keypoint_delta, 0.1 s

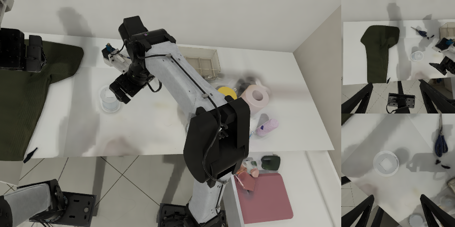R -26 560 360, -21 97 15, 60 1 80, 93. L -250 381 291, 1 88 47, 100 -2 3, 93. Camera 699, 16 88 45, 98 -18 0

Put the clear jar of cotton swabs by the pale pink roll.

R470503504486500522515496510 L500500500504500500495500500
